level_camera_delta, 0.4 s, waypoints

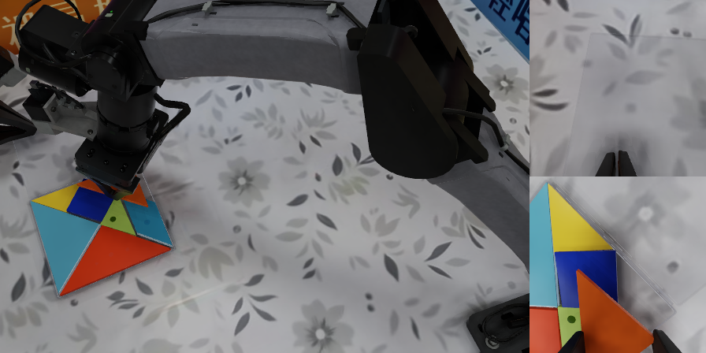R -173 564 366, -25 97 3, 32 6 94, 49. L -324 592 461, 65 67 36, 50 -1 -87, 4. Camera 608, 0 84 54, 100 -1 0

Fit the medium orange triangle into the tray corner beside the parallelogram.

R497493516505504502496 L499504498498500501501
